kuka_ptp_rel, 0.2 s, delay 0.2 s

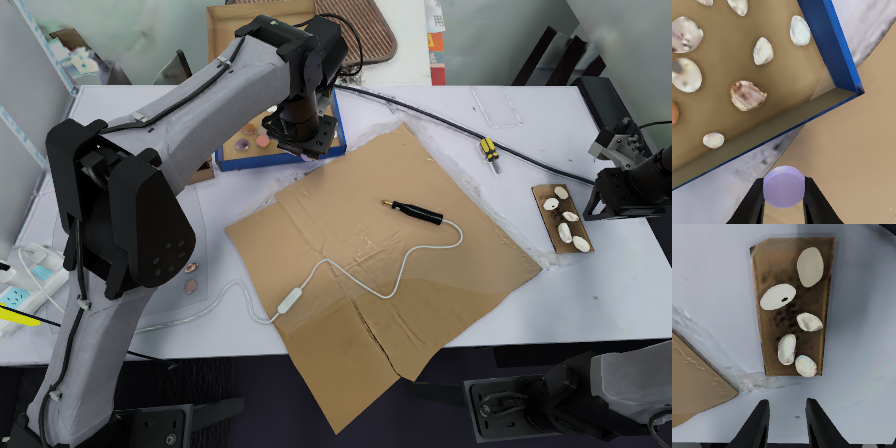R joints -31 101 75 -63 1 -28, 277 -470 90, 1 0 -100, -4 -100 0, 28. L joints -34 144 138 -72 -2 -11, 444 16 71, 18 -7 -98, -39 -92 -1, 28. Camera 61 7 564, 42 -6 -90, -7 -100 3

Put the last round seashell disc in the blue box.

R: GRIP(27.7)
L: PTP_REL {A1 0.02, A2 0.60, A3 1.11, A4 -0.80, A5 0.11, A6 0.26}
L: GRIP(25.4)
